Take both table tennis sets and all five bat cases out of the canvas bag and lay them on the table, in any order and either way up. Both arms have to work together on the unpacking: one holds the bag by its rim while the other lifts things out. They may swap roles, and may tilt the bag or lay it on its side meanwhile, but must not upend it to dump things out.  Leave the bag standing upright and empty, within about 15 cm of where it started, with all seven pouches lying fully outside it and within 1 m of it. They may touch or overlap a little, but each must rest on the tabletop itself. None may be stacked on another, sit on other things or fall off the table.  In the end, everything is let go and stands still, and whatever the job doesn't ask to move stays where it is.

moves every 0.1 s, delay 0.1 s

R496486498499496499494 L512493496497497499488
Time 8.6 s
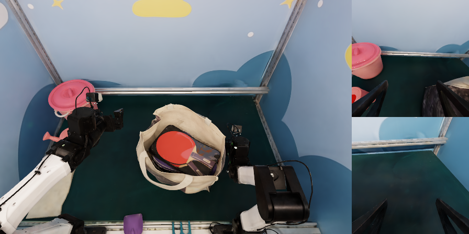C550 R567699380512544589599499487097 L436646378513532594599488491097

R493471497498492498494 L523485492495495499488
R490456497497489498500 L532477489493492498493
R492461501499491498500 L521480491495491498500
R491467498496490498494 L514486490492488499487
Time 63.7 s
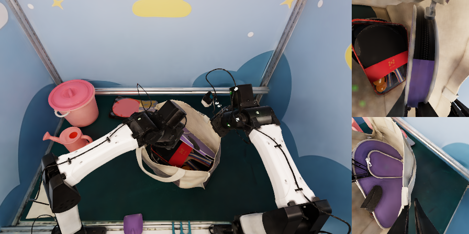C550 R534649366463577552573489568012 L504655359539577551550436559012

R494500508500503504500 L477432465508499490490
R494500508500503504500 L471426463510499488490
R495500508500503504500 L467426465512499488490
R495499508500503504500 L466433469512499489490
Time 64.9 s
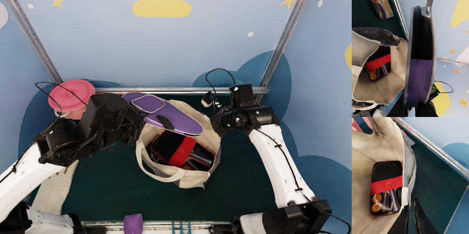C550 R534649366463577552573489568012 L475617349541548577524412542011

R494500508500503504500 L474488523509490493490
R495499508500503504500 L464489529510487493490
R494499508500503504500 L472487521509490494490
R494500508500503504500 L473487521510490494490
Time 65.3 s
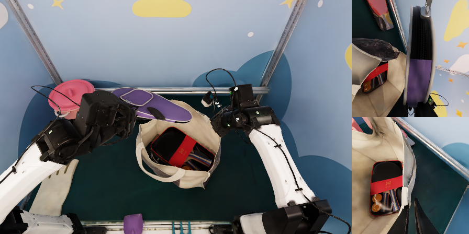C550 R534649366463577552573489568012 L466617357532543584516410540011

R494500508500503504500 L472489522510490494490
R495499508500503504500 L465492528511487493490
R495499508500503504500 L462493529512485493490
R494500508500503504500 L464494528513485492490
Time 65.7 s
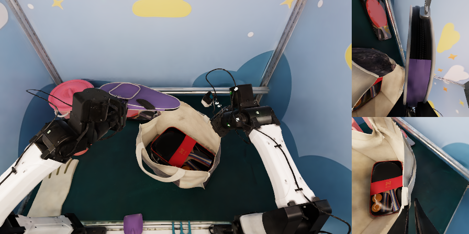C550 R534649366463577552573489568012 L456618365522537590508407536011

R494499508501503504500 L469493524513486493490
R494499508500503504500 L470496523514485492490
R495499508500503504500 L470499523515484491490
R495499508500503504500 L474498518514486492490
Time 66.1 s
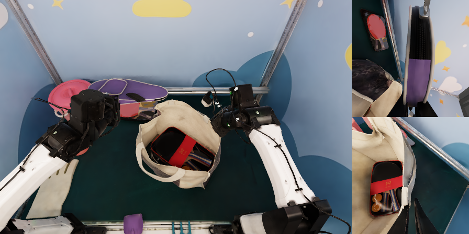C550 R534649366463577552573489568012 L447623373508530595501405530011

R495500508500503504500 L474502517511488492490
R494500508500503504500 L475504516509491493490
R494500508500503504500 L479505513507493494490
R495499508500503504500 L482514510505495495491
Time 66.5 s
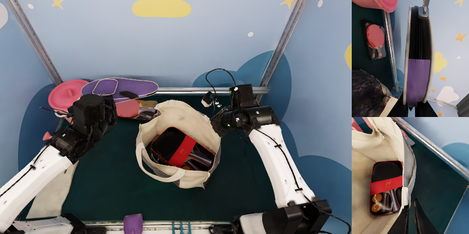C550 R534649366463577552573489568012 L439629378497526596495404526011

R495499508501503504500 L487520509503498496491
R495500508500503504500 L488521508502499496491
R494500508500503504500 L491525507501500496491
R495500508500503504500 L496527506502500496491
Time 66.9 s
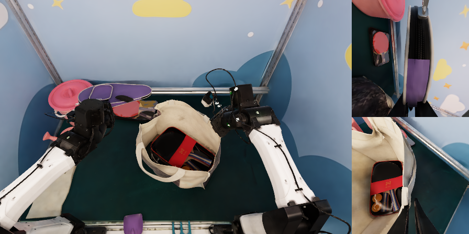C550 R534649366463577552573489568012 L434638381492528596494404528010

R495499508501503504500 L498532505501500496491
R494499508501503504500 L499536504501500497491
R494500508500503504500 L499537505501500497491
R495500508500503504500 L499539504501500497491
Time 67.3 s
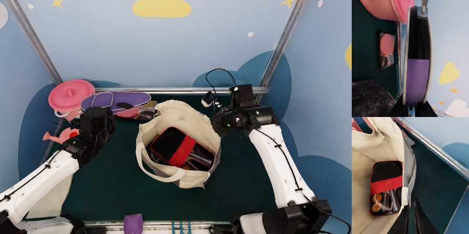C550 R534649366463577552573489568012 L433651381491531595494405531010

R495499508501503504500 L500525504502500496491
R495500508500503504500 L500525504502499496491
R494500508500503504500 L500526504503499496491
R495499508500503504500 L499536503501499497491
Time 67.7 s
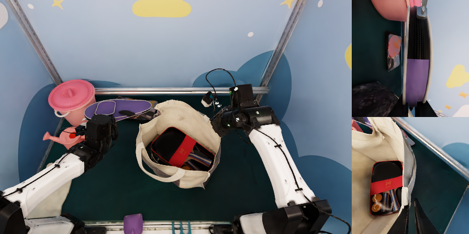C550 R534649366463577552573489568012 L433662382491533594494406533010

R495499508501503504500 L498529502
R494499508501503504500 L497527503501498497491
R495500508500503504500 L497526504503498497491
R495500508500503504500 L496536503502497497491
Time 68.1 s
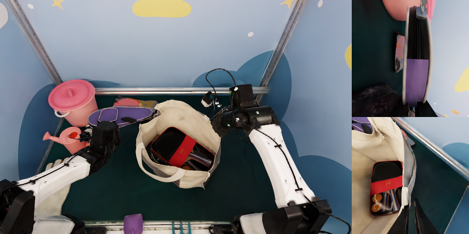C550 R534649366463577552573489568012 L433673382490537593494407536010

R495499508500503504500 L496530502501497498491
R494500508500503504500 L495528503502497497491
R494500508500503504500 L496525506504497497491
R494500508500503504500 L495530506503497497491
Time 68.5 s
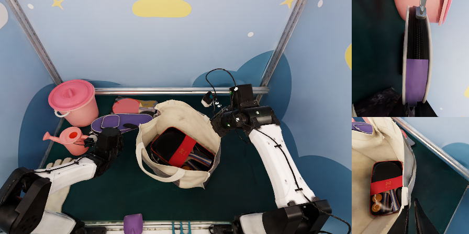C550 R534649366463577552573489568012 L432686382488539591494408539010

R495499508501503504500 L494533507502498498491
R495499508501503504500 L494526509503498497491
R495499508500503504500 L495518511505499496491
R495500508500503504500 L497509508505500496491
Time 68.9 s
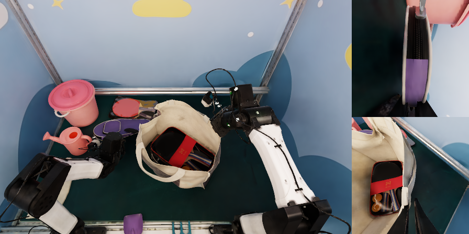C550 R534649366463577552573489568012 L430698385485542590494409541010

R495500508500503504500 L498506507505500496491
R495499508501503504500 L499506506505501497491
R495500508501503504500 L499509505504501497491
R494500508500503504500 L499510504502501498491
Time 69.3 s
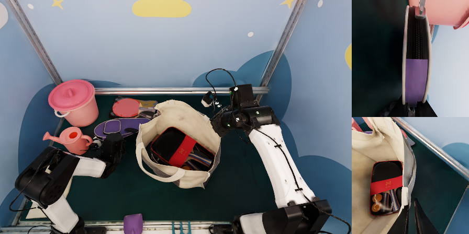C550 R534649366463577552573489568012 L430701387485540591492408539010

R495500508500503504500 L499507503502502498491
R495500508501503504500 L499506503502502498491
R495500508500503504500 L499507503502502498491
R495500508500503504500 L500509503
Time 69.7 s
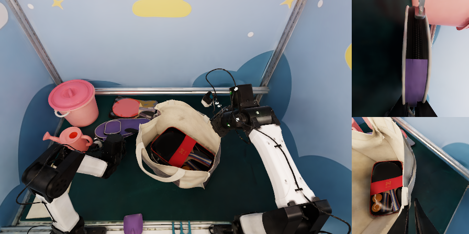C550 R534649366463577552573489568012 L429703388485539591491408538010

R495499508500503504500 L500507501
R495499508501503504500 L500506500
R495500508500503504500 L500506499
R495499508500503504500 L500506499
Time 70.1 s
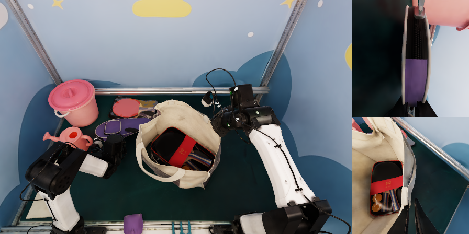C550 R534649366463577552573489568012 L429704389485537592490407536010

R495500508501503504500 L500506499
R494500508501503504500 L500505499
R495500508500503504500 L500505498
R495500508500503504500 L500505498
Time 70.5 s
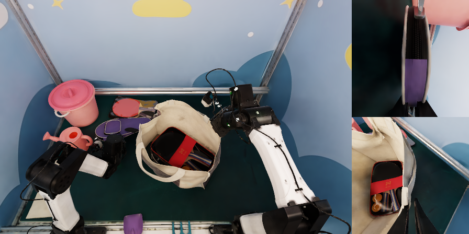C550 R534649366463577552573489568012 L429704389485537592490407536010

R495500508500503504500 L501505498
R495500508500503504500 L501505498
R495499508501503504500 L501505498
R495500508501503504500 L501505498
R495499508501503504500 L501505498
R495500508500503504500 L500505498
R495500508500503504500 L500505497
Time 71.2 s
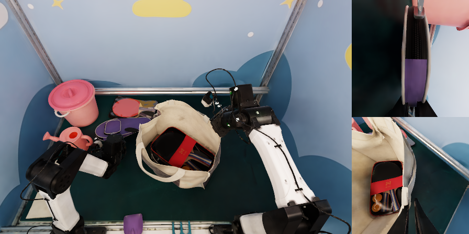C550 R534649366463577552573489568012 L429704389486537592491407536010

R495500508501503504500 L500505497
R494499508501503504500 L500505497
R494500508500503504500 L500504497
R495500508500503504500 L500504497
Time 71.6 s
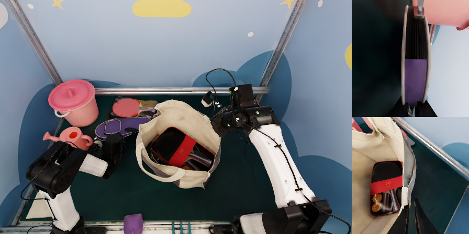C550 R534649366463577552573489568012 L429704389486537592491407536010

R495499508501503504500 L500504497
R495500508500503504500 L500504497
R495499508501503504500 L500504497
R495500508501503504500 L500504497
R494500508501503504500 L500504497
R495500508500503504500 L500504498
R495500508500503504500 L500504498
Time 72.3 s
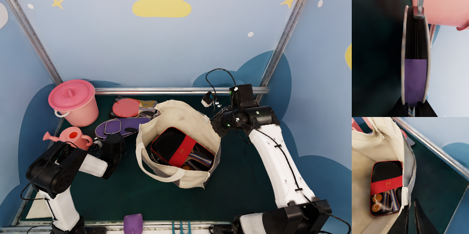C550 R534649366463577552573489568012 L429704389486537592490407536010

R495499508501503504500 L501505498496500500523
R495499508501503504500 L500506498494500500523
R495499508501503504500 L500507498493500499540
R495500508500503504500 L500502500494499498534
R495500508501503504500 L501499498493498497528
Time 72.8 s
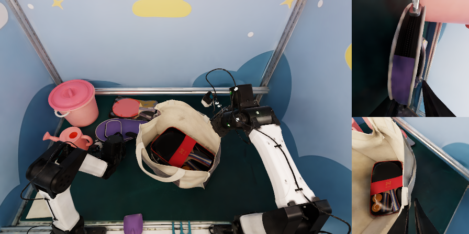C550 R534649366463577552573489568012 L429709387488544589492410543058

R495500508501503504500 L503497495492498496512
R495500508500503504500 L504496490491498495508
R495500508500503504500 L505496486490498495506
R495500508501503504500 L508490476491498496510
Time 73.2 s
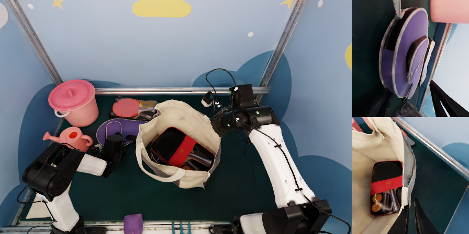C550 R534649366463577552573489568012 L429711384489554584489416553074

R495499508501503504500 L510484468492498496508
R495500508500503504500 L512483465493499497500
R495500508500503504500 L507476468494498499509
R495500508501503504500 L501471474494497501509
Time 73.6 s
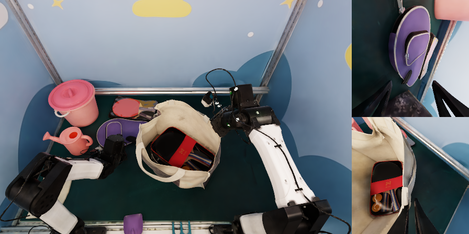C550 R534649366463577552573489568012 L434705376494559581486419557085

R495499508501503504500 L499463478495497502505
R495500508500503504500 L499467486497497502500
R495500508501503504500 L503463491500501506500
R495500508500503504500 L506463492500504509500
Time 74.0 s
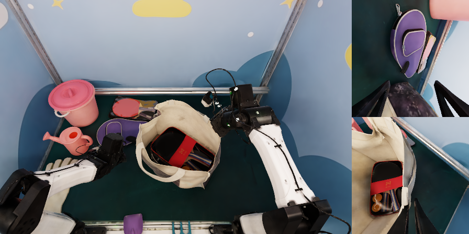C550 R534649366463577552573489568012 L435696372494561579486421560089

R495499508501503504500 L509455493502508512500
R495500508501503504500 L507457496503507510500
R495500508501503504500 L506456497504508512500
R495500508500503504500 L507457495503509513500
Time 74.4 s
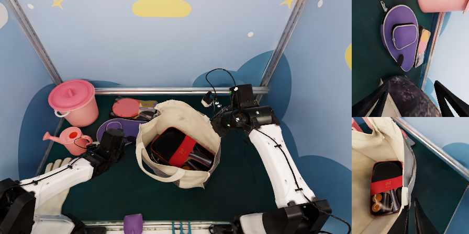C550 R534649366463577552573489568012 L439686371497559580497419559089

R494499508501503504500 L510451495504511514500
R495499508501503504500 L507455496505508511500
R495500508500503504500 L507454496505509512500
R495499508501503504500 L508455495504509513500
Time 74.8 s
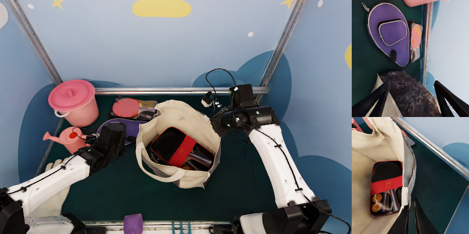C550 R534649366463577552573489568012 L443675371501557582510418557089

R495500508501503504500 L511449495505511514500
R495499508501503504500 L506457495505508511500
R495500508500503504500 L505457494505510512500
R495500508500503504500 L506457492505512514500
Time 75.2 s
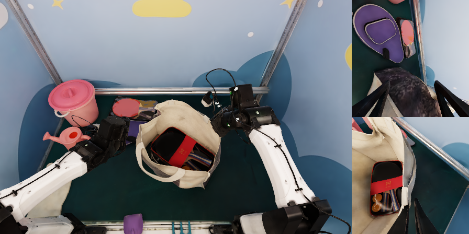C550 R534649366463577552573489568012 L447664371504555583524418552089

R495500508501503504500 L509456493505512513500
R495500508501503504500 L513452493506515514500
R495499508501503504500 L514452492506517516500
R497500504500501502540 L514456491505520519500
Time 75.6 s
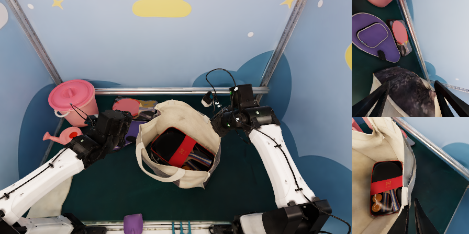C550 R534649366463577552573489568012 L451653371509552585541420545089

R500500500500500500540 L515461491505522520500
R501501499500499499538 L514472491504522521493
R503502499500500498515 L514481491503523522493
R505488494500500498509 L513488492503521520493
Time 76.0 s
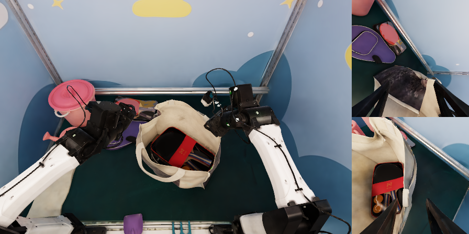C550 R533649366461576552573491568065 L455643370518551584562428531084

R508475489 L512490492503519518500
R510462484 L510490493504517516500
R500464479499498496507 L511488494505518516500
R489475474496497493507 L512486494505519516500
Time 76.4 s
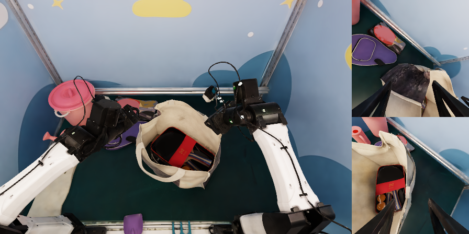C550 R534636363460573556573488568069 L458644368524553581577439518081

R489492478493497492500 L510486495504516513500
R483504481492498490513 L508486495504515512493
R481510483493500488513 L507488495504514512493
R472509482494499487507 L507488495505515513500
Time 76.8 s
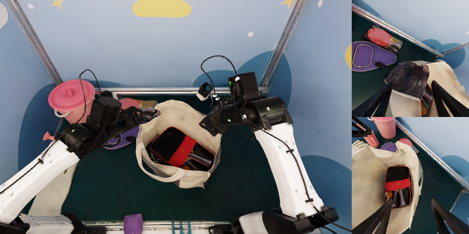C550 R525632356459576550566487574084 L461643368530555578586449503075

R471505483496500487512 L508488495505515513500
R477503488497502488512 L508487495505514512500
R483504491498504488507 L507487496504513511500
R489505494498504489500 L505487496504511509500
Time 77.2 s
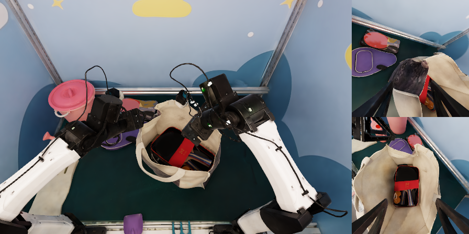C550 R511631349461581545559484579096 L463642367534558574591459490075

R497506498499505490500 L503488497503508506500
R505506502500505492500 L504488496504511509494
R510505504500505493500 L507487496505515513494
R509504505500504494500 L509486496506518516494
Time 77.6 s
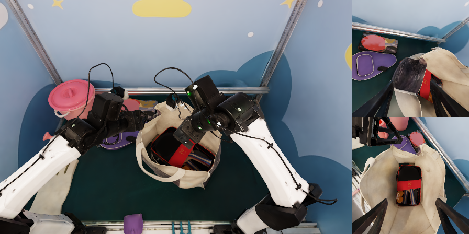C550 R509632347465583544559483579096 L465642366537560571592467479070

R508504505500504495500 L509487495506520517500
R507504505501503495500 L505489494504515513500
R507504505501503495500 L505490494504515513500
R506504505501503495500 L505490494504515513500
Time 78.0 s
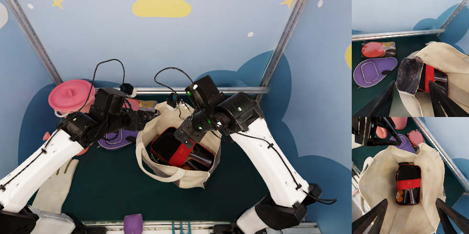C550 R509631347466583544559482578096 L468640366540563567591481464067

R506505505500503496500 L506489495504514512500
R506504504500502496500 L506490494504515513493
R506505504500502496500 L507490493504516513493
R506505504500502496500 L506490493504515512500
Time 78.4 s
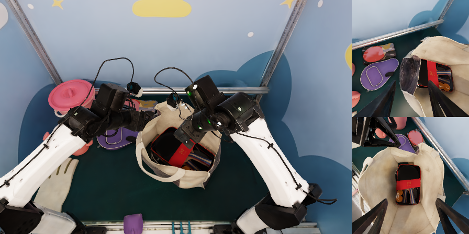C550 R509631347466583545560482578096 L470639366541567562587493451061

R506505504500502496500 L503491494503511508500
R506504504500502496500 L500493494502506505500
R506505504500502496500 L500493495502503503500
R506504504500502496500 L500491496
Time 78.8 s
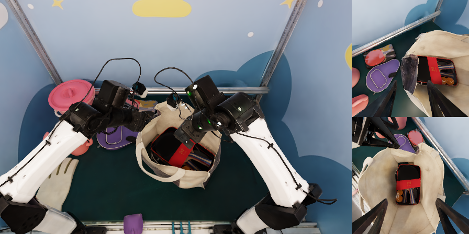C550 R509631347466583545560482578096 L470640365541569559583499444061

R505504504500502496500 L500490497
R505504504500502496500 L500490498
R505504504501502496500 L500489498
R505504505501502496500 L501489498
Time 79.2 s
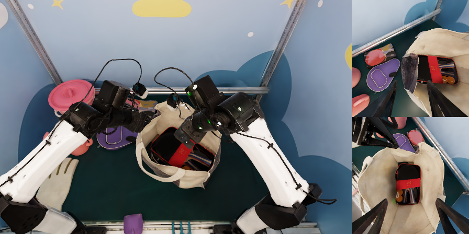C550 R509632347467583545560482578096 L470640365541569559582500443061

R505504504501502496500 L501489498
R504504504500502496500 L501489498
R504504504500502497500 L500489498
R504504504500501497500 L500490498
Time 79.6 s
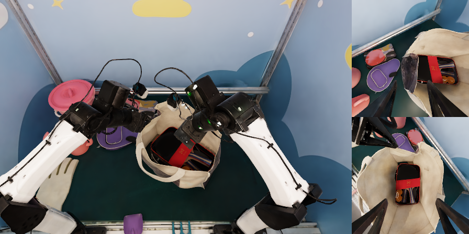C550 R510632347467583545560482578096 L470640365541569559582500443061

R504503504500501497500 L501489498
R504503504500501497500 L501490498
R504503503500501497500 L501490498
R504503503500501497500 L500490498
R504503503500501497500 L501490498
R504503504500501497500 L501490498
R504503504500501497500 L500490498
R503503503500501497500 L501490498
R503502503501501497500 L501490498
R503502503 L500489498
R504502503 L501490498
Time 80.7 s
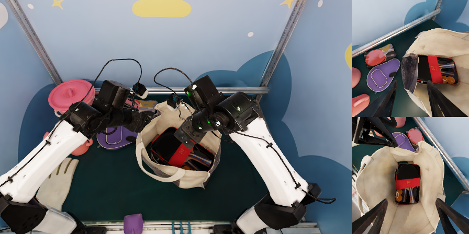C550 R510632347468584545560481578096 L470640365541569559582500443061

R503502503 L501490498
R503502503 L500490498
R501517503498502496500 L503497501501500500500
R499532503495502495500 L505505503
R497544502493502494500 L506512506499500501500
